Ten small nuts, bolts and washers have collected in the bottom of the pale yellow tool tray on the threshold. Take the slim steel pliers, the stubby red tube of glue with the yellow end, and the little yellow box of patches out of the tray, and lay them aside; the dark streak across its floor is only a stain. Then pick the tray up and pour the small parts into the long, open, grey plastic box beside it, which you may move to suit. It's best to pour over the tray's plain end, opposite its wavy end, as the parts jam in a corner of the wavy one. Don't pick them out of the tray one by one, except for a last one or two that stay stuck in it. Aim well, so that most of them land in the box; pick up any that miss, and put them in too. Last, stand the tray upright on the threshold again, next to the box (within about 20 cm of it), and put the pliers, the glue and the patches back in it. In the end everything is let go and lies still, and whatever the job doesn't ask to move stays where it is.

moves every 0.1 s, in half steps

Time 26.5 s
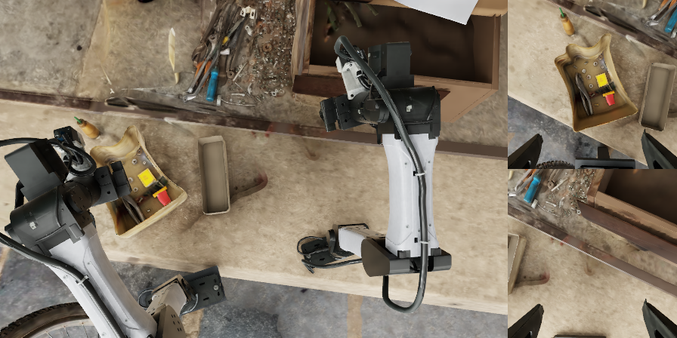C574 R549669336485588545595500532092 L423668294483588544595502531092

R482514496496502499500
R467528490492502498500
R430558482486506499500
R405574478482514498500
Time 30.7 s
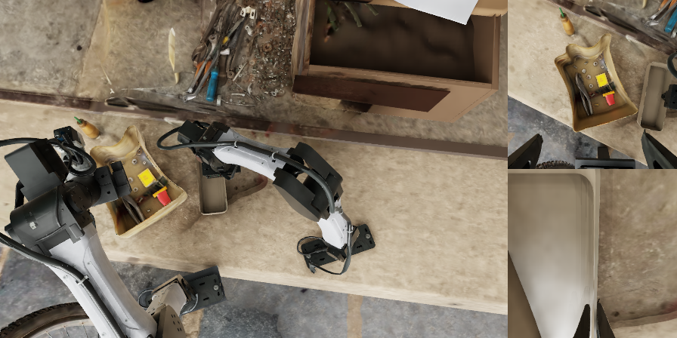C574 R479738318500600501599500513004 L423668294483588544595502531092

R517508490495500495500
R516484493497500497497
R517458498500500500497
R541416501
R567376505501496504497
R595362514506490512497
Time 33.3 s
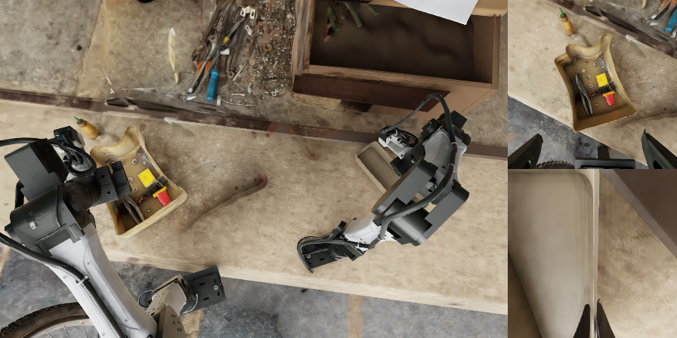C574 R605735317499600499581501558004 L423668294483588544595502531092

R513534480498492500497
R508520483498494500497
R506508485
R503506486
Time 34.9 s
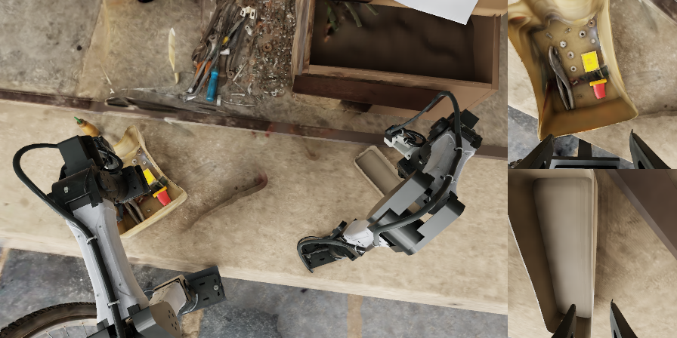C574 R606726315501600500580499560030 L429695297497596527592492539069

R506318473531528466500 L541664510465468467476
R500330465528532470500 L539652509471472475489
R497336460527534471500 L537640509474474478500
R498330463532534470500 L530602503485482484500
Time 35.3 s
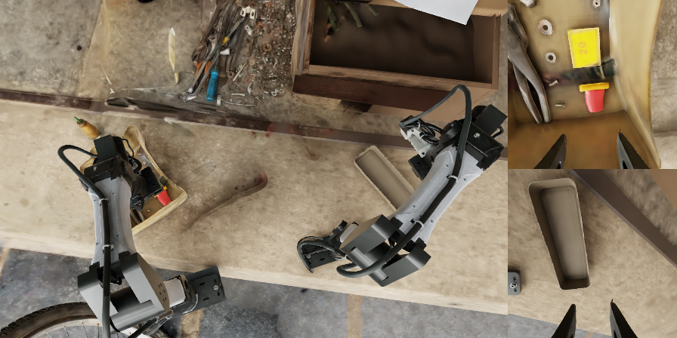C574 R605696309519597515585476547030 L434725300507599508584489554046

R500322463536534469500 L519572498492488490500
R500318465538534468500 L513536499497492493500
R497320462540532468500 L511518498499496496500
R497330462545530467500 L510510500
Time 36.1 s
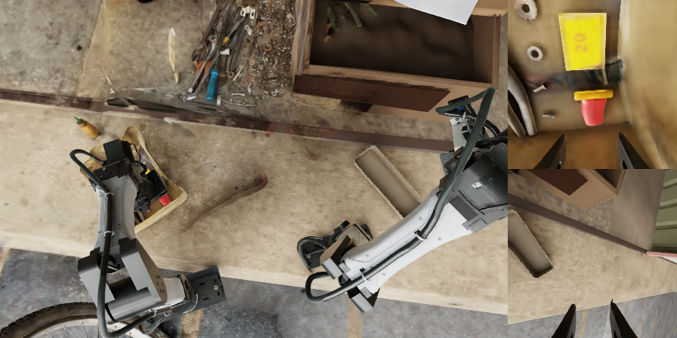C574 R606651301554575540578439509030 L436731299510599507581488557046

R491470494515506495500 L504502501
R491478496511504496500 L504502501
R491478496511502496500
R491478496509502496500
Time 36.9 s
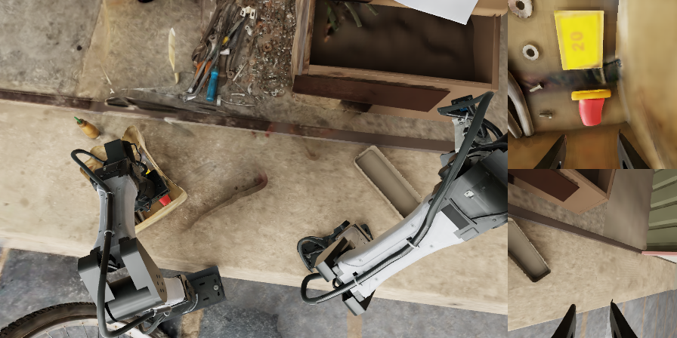C574 R605648300556571543577437504030 L436731300510599507581488557046

hold
hold
hold
hold
L502518500
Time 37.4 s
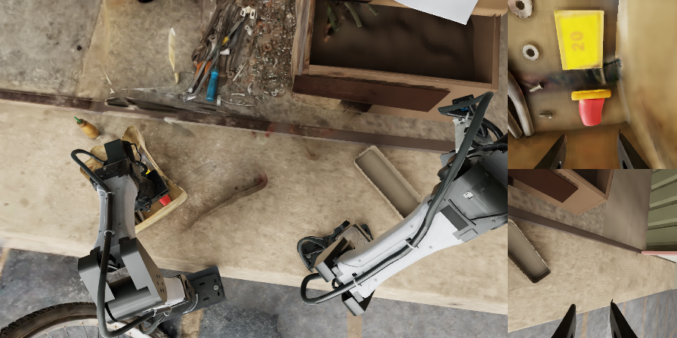C574 R604647300556571543577437503030 L436732300510599507581487557046

L504534501
L507544496
L506542493496502499500
L503536495
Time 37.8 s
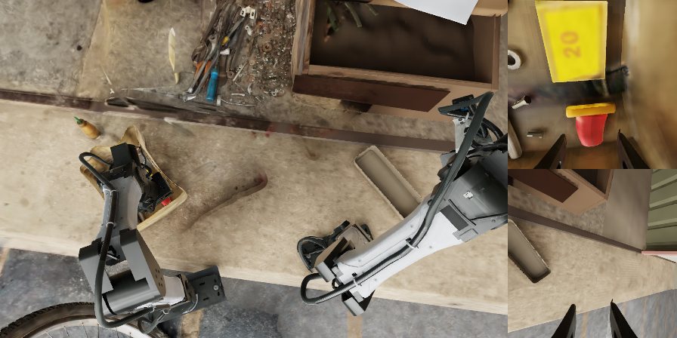C574 R604647300556571543577437503030 L437738300510599507581487557046

L503532497
L501524496
L501518496
L501516496498500500475
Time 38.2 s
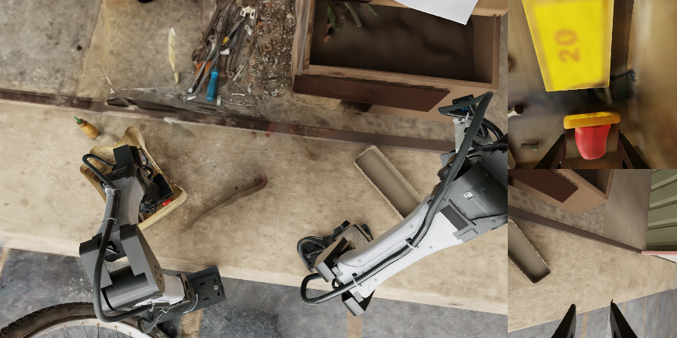C574 R604647300556571543577437503030 L436741300509599507581489557039

L501516496498500500475
L508514500501502494488
L511512498499502494492
L511512498499502494492
L511512498499502494492
L511510498499502494490
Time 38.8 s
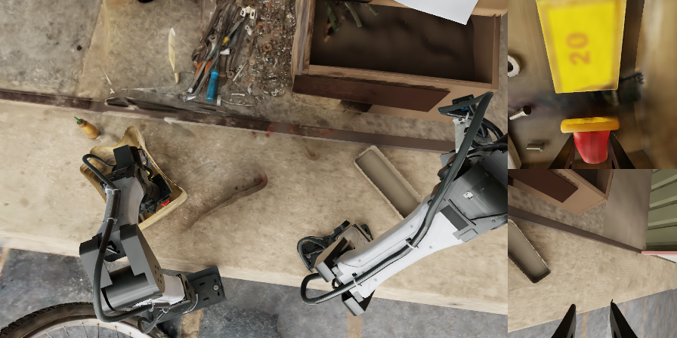C574 R604647300556571543577437503030 L436741300508600506582490557029

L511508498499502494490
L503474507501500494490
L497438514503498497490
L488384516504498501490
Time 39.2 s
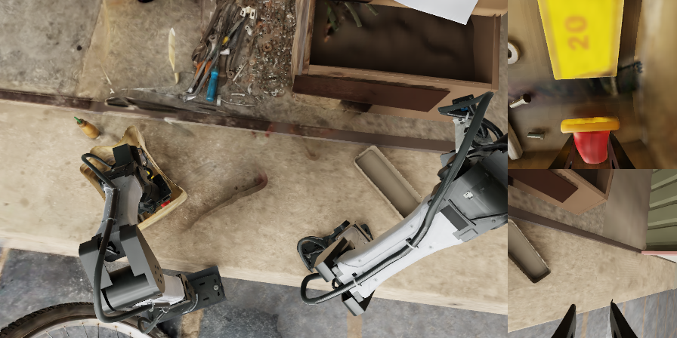C574 R604647300556571543577437503030 L437738298511599502581490558029

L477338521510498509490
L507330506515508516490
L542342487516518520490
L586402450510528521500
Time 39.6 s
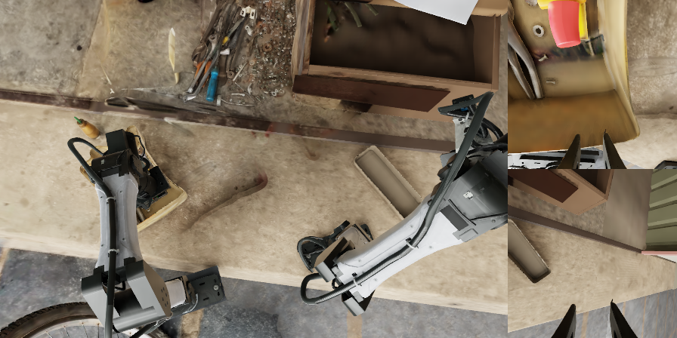C574 R604647300556571543577437503030 L443715296508600503586492551019

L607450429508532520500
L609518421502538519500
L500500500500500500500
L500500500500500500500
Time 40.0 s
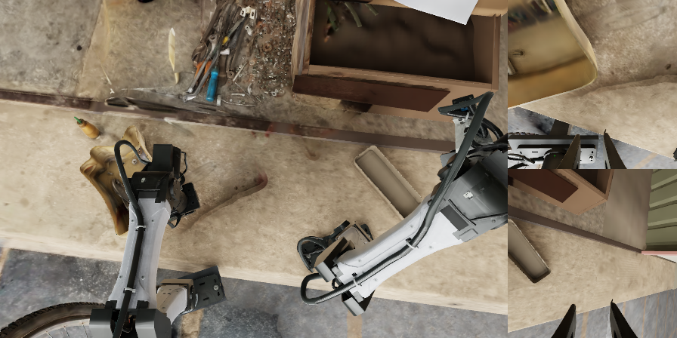C574 R604647300556571543577437503030 L456714288504600502593496538019

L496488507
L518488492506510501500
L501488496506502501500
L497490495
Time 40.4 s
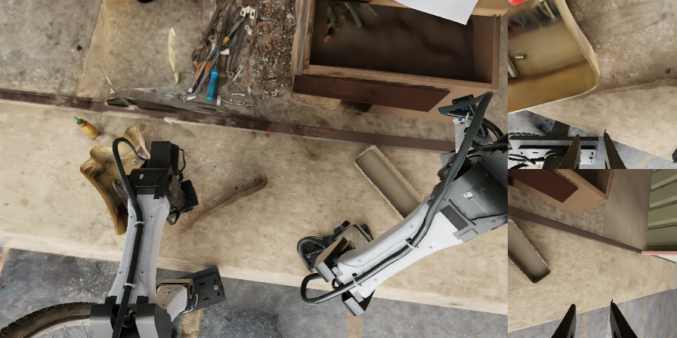C574 R604647300556571543577437503030 L457714289504600502593496536019

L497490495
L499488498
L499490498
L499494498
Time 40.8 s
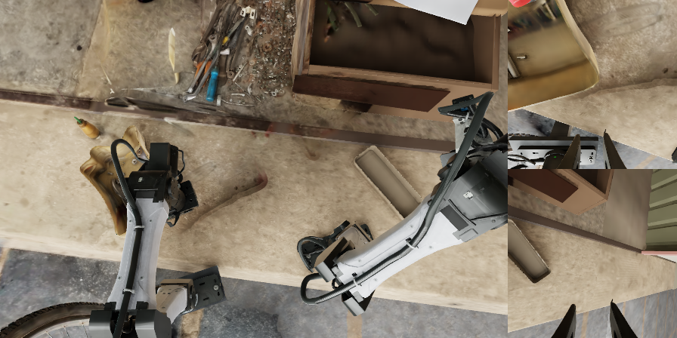C574 R604647300556571543577437503030 L457713289504600504593495536019

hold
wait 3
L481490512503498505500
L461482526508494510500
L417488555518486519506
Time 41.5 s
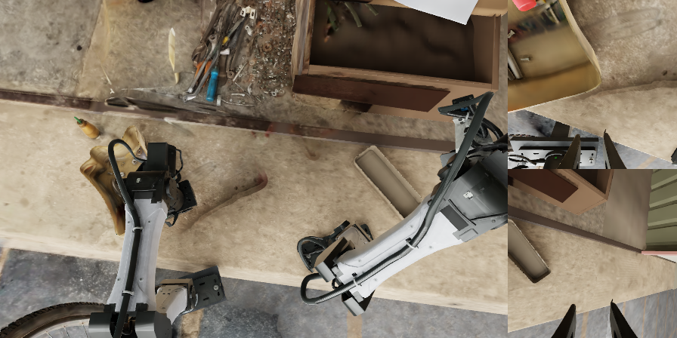C574 R604647300556571543577437503030 L456712289503600505593495537019

L376498582527480527506
L353522593528478529519
L350540588526478531517
L378562572519482525512
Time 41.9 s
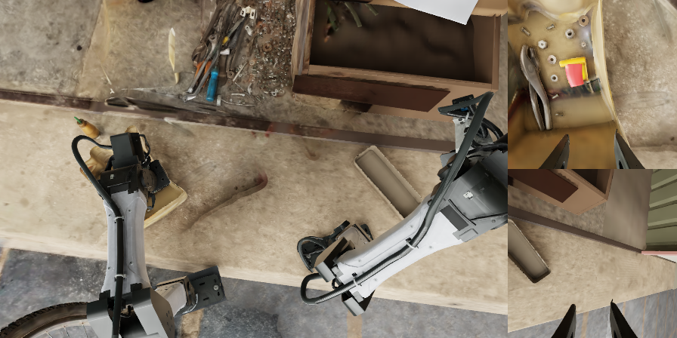C574 R604647300556571543577437503030 L434714308487595529586497550041

L408584552508486518505
L448586521498492510500
L469576499492496506500
L482550490493498504500
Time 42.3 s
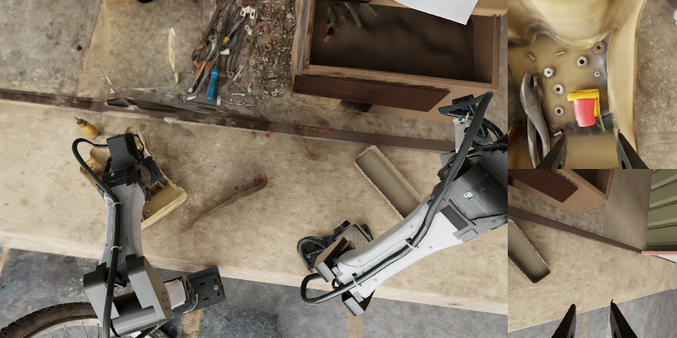C574 R604647300556571543577437503030 L427725313481593532584498554044

L483530492493498503500
L485520492493498503500
L485516494493498503500
L485516494493498503500
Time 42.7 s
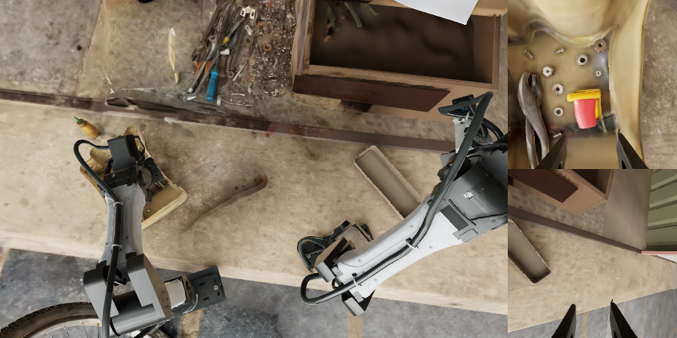C574 R604647300556571543577437503030 L426726313481593531584499554044

L485516494495498503500
L486512497
L492506498
L497506497
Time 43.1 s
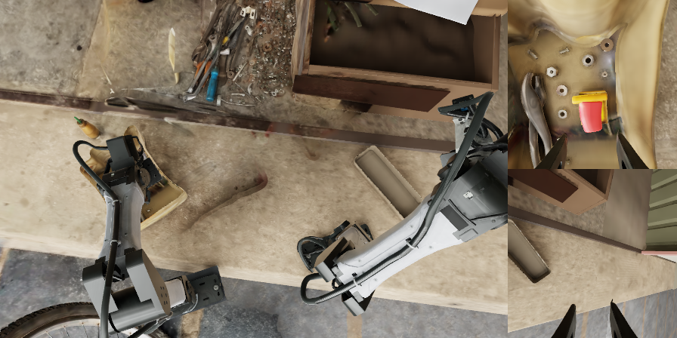C574 R604647300556571543577437503030 L425728312480593530584501554044

L499504498
hold
hold
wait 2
L497518503498492500495
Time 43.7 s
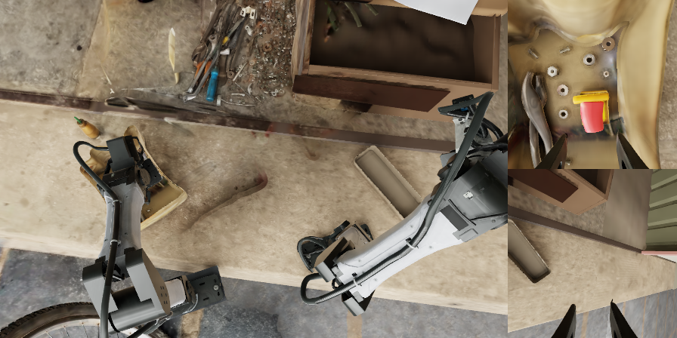C574 R604647300556571543577437503030 L425728312480593529584501554044

L494534507497484497495
L497546505495482497500
L500544502497482495500
L501536502499488498500
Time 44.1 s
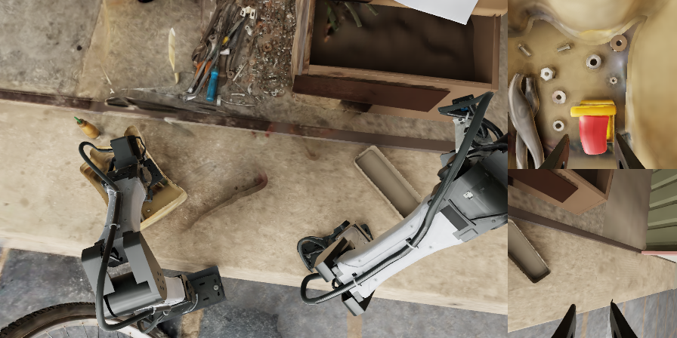C574 R604647300556571543577437503030 L423735313479594526580502559040

L504532501500492498500
L504524499500494498500
L505518497
L505512497499496498481
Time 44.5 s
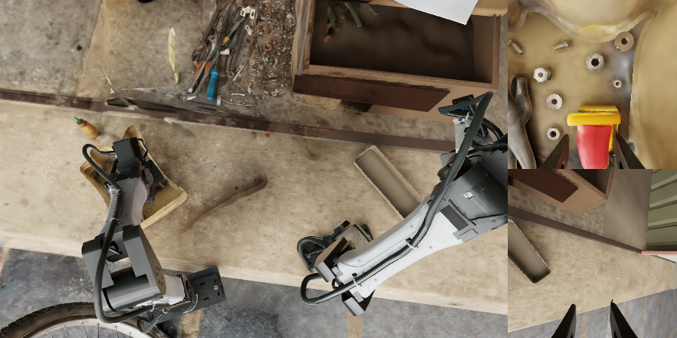C574 R604647300556571543577437503030 L423738314478594527580501561035

L507510497499496498481
L504510493496496499491
L504510493496496499492
L504510493496496499492
L504510493496496499492
L504508493
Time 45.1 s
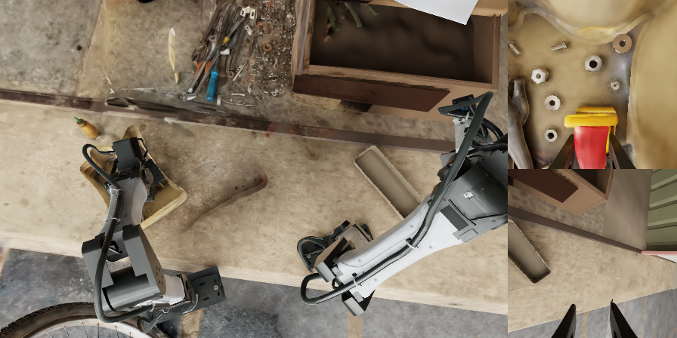C574 R604647300556571543577437503030 L423738314479594527579500561030

L504506493
L499470496500498502490
L494434499505496503490
L500378500512496503490
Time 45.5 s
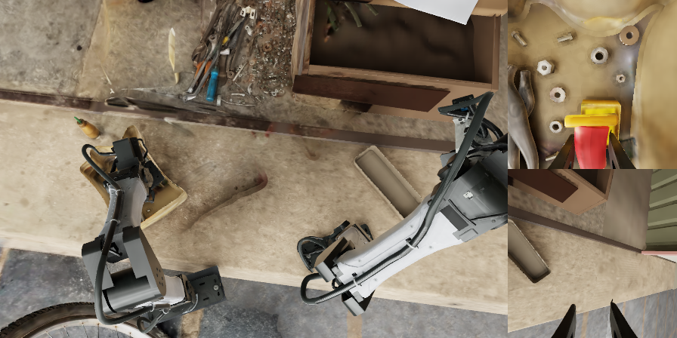C574 R604647300556571543577437503030 L424737310479595522578503563030

L506328512522496503490
L544332556528508504490
L586364582525520506490
L627438589512536503490
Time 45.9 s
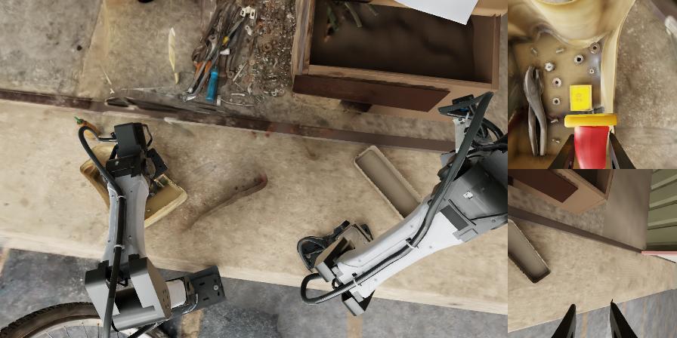C574 R604647300556571543577437503030 L430719315479594527581501559030

L636486587502540500490
L632528584498540500490
L630542584500540500490
L615552580506534499490
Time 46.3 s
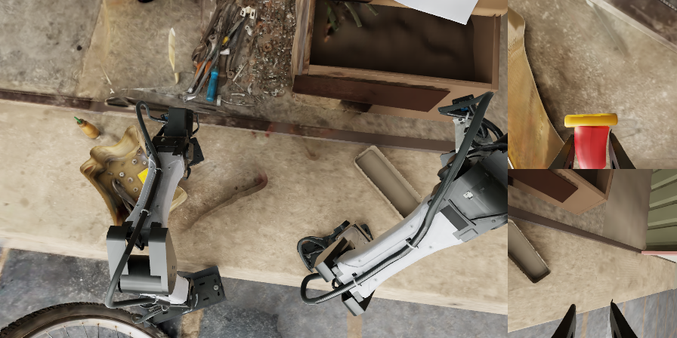C574 R604647300556571543577437503030 L455727327486595527593504536030

L603562576509528498490
L573558556507518497490
L552550541507512497490
L532526532509506496490
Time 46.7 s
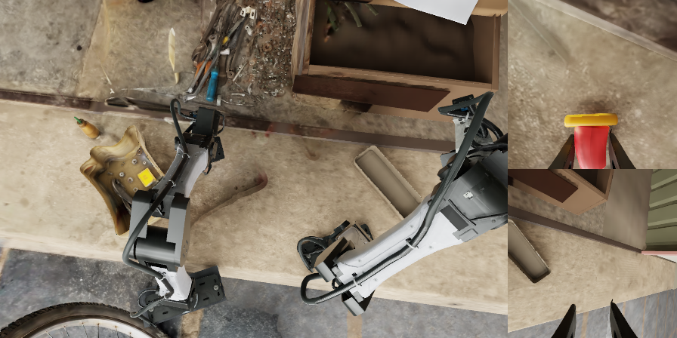C574 R604647300556571543577437503030 L466741335488595529596504527030

L523516524507502496490
L518506510
L515502508
L514502503
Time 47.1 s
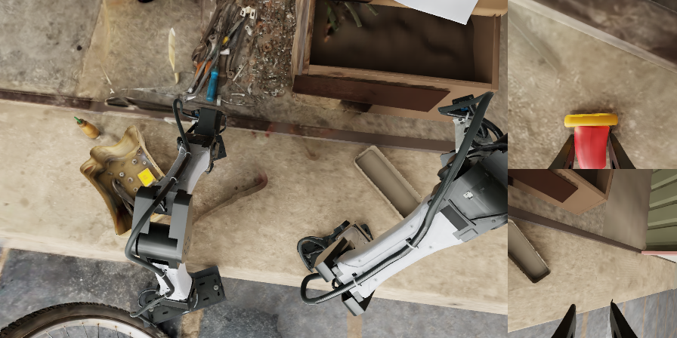C574 R604647300556571543577437503030 L467742336489594531596503527030

L514502503
L514502503
L514502503
L514502503
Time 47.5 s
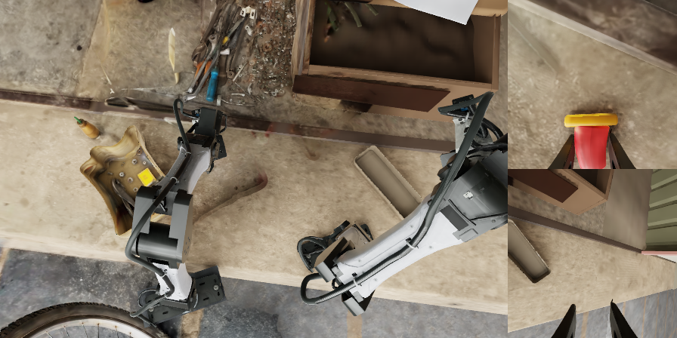C574 R604647300556571543577437503030 L467742337489594532596503527030

L512502501
L510502500
L510502500
L512488509503502497514
L514474518507502496514
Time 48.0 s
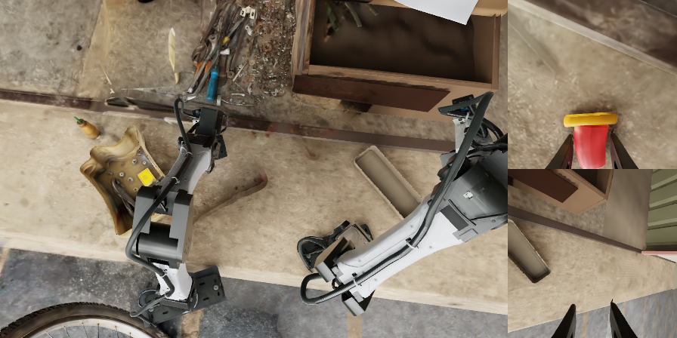C574 R604647300556571543577437503030 L467742337488594532596503527033

L507452516507502496510
L497432512507502496500
L466388498505496495500
L439348490505490495500
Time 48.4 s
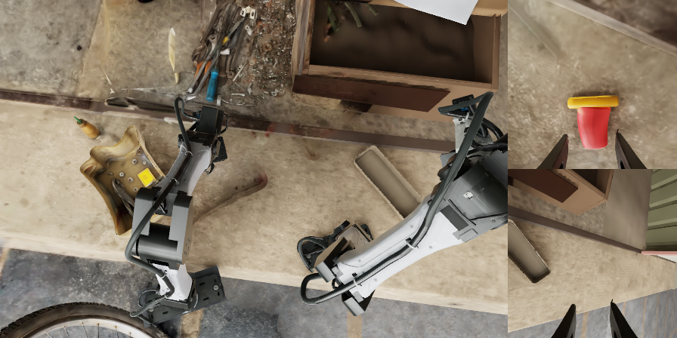C574 R604647300556571543577437503030 L466738332489597523596505527042

L404332481505480495500
L383342473503474497500
L370384449496470499500
L365412435492470498500
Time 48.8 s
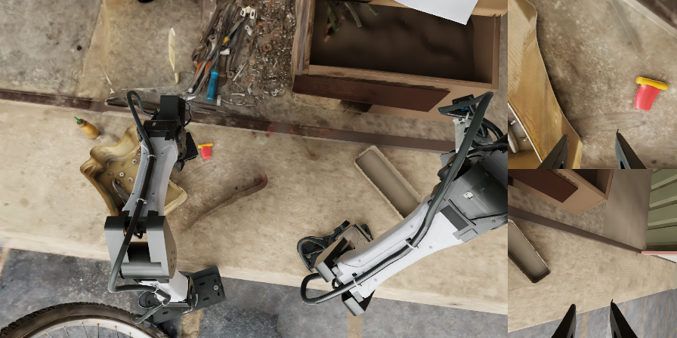C574 R604647300556571543577437503030 L450723325486598513591507541042

L360438432494468501493
L357450434497468503493
L359476434499470506495
L359496426494472509500
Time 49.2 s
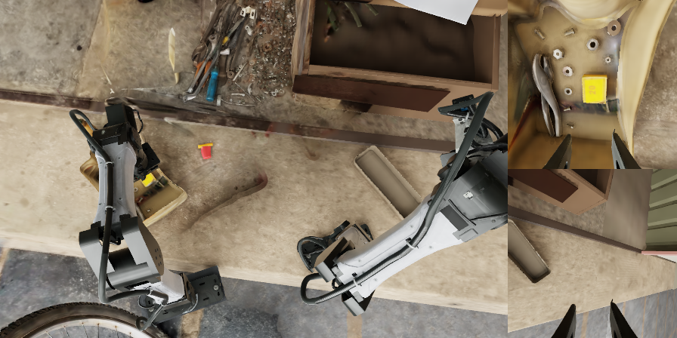C574 R604647300556571543577437503030 L427721313486599500580511559036

L383524429491480510500
L403546442491486512500
L443548464494496509500
L469544476495500505500
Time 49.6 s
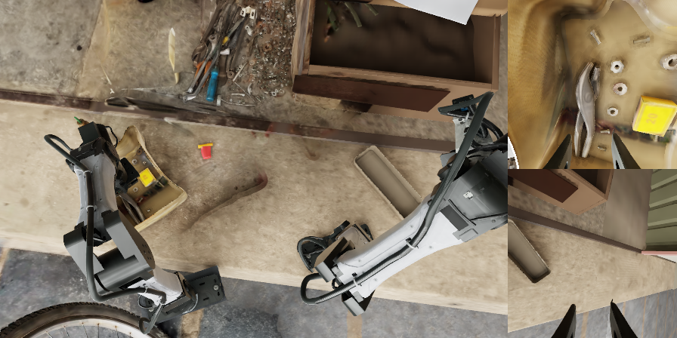C574 R604647300556571543577437503030 L411730304483598493572517568035

L482518488
L486500491
L485490492
L483488494
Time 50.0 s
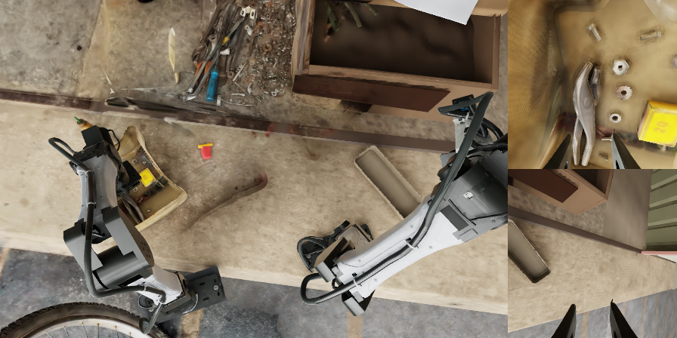C574 R604647300556571543577437503030 L411733303484598493572517567035

L483486494
L483486494
L487486495
L492488498
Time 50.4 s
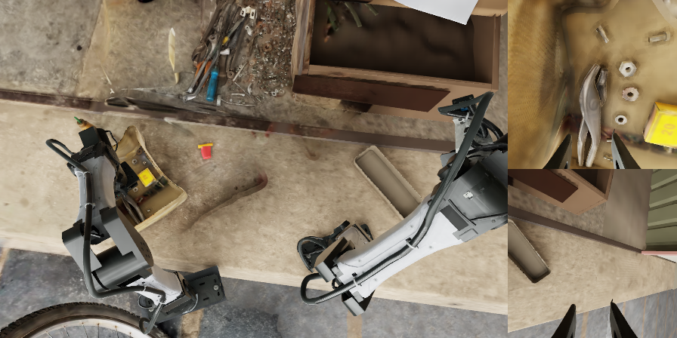C574 R604647300556571543577437503030 L410733302483598492572518567035

L496488501
L498488501
L498488501
L498490501
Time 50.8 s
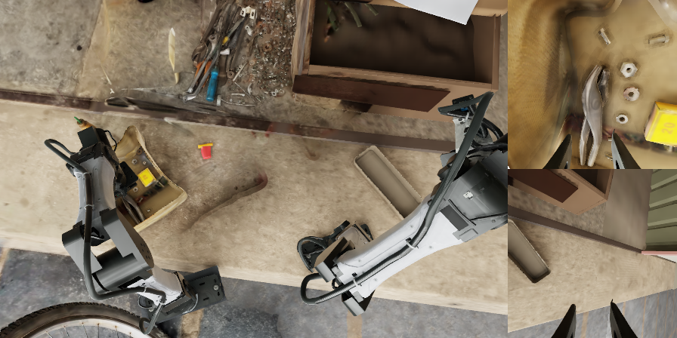C574 R604647300556571543577437503030 L409732302482598493572518566035

L500494502
hold
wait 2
L498514500
L494530499
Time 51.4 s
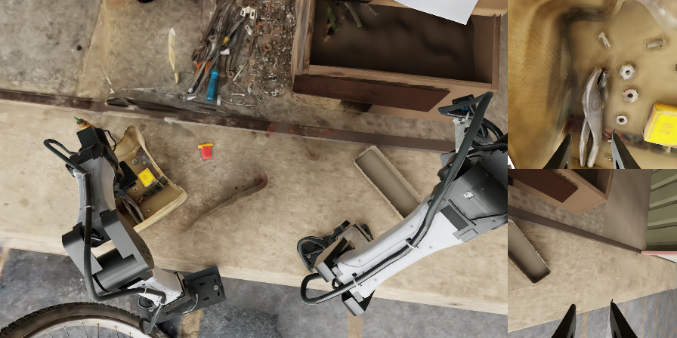C574 R604647300556571543577437503030 L409732303481598495572518567035

L495542495
L498550491
L502552492493502496500
L504556491491502496500
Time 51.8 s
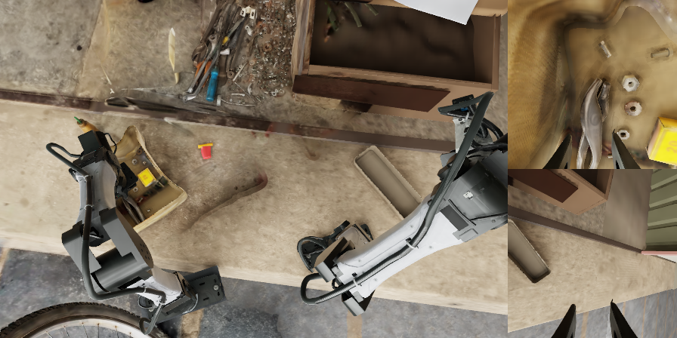C574 R604647300556571543577437503030 L407735304479598497572517568035

L507552489491500496500
L507544487491500496500
L507534489491500496465
L504530491491500496465
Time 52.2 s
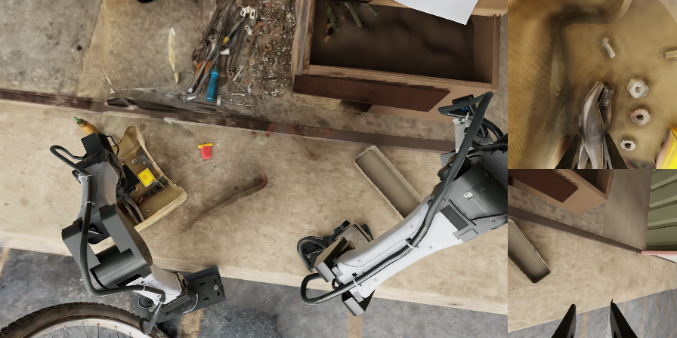C574 R604647300556571543577437503030 L407739303478598496572519567021

L506528491493500494479
L510528494493500494479
L510528494493500494479
L510528494494500492490
L508524494493500494490
L509490504495500495490
L510458517499500496490
L529412544
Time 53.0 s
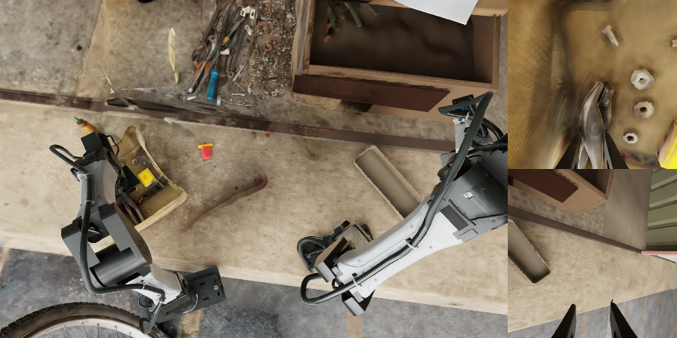C574 R604647300556571543577437503030 L408737302481598491572520566022

L538370575509500496490
L570366597515496495490
L595386596516490492490
L624426595513482487490
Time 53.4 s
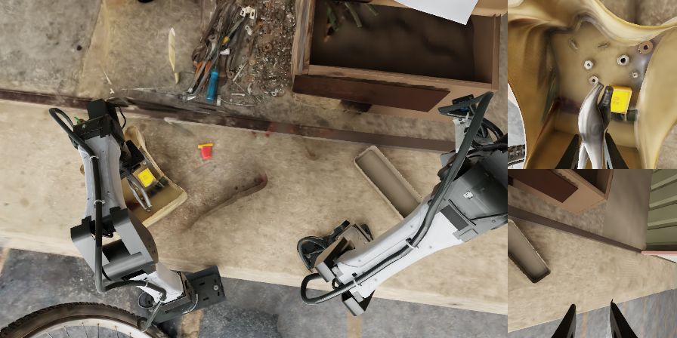C574 R604647300556571543577437503030 L419717314483598494574516565022

L638452596512476484490
L634506593512474484490
L625550587512476484490
L598594562511486486490
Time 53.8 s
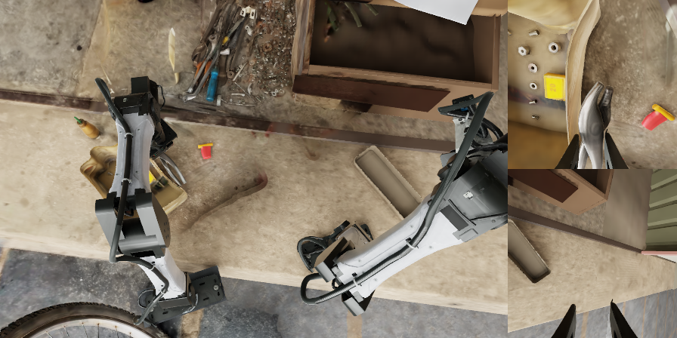C574 R604647300556571543577437503030 L438718327489599497571510570022

L578616545512496491490
L555606513504500493490
L541590499499502496490
L531560499
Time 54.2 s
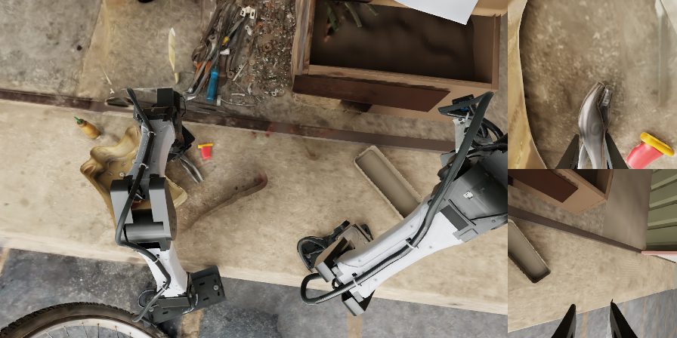C574 R604647300556571543577437503030 L447738333492600504571503570022

L526540502501502496490
L520522501
L518520500
L518520500
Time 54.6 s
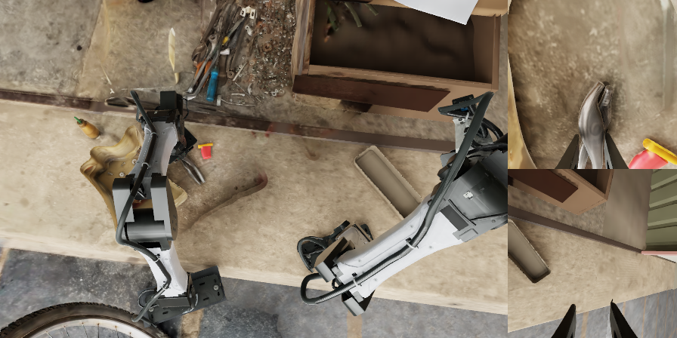C574 R604647300556571543577437503030 L447739333491599505572503570022

L518520500
L518520500
L518520500
L518520500
L518520500
L510500511503502497514
L500478518507502496514
L494458515507502497512
L494438509507502497500
